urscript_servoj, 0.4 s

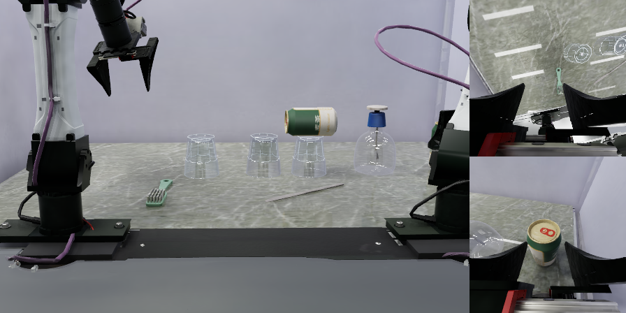R joints -41 122 37 85 -52 -2, 408 -473 73, 98 21 0, 21 -98 3, 86. L joints -3 92 91 -61 10 3, 355 268 210, 44 -17 -88, -16 -98 11, 86. Camera -705 46 303, 97 -1 -23, -1 -100 0
servoj([-0.7102, 2.1300, 0.6413, 1.4890, -0.9035, -0.0319]) # right
rq_move(1) # right
servoj([-0.0452, 1.6113, 1.5827, -1.0706, 0.1659, 0.0543]) # left
rq_move(1) # left

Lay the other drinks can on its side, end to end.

servoj([-0.6984, 2.1552, 0.6431, 1.4882, -0.8779, -0.0123]) # right
rq_move(112) # right
rq_move(0) # left
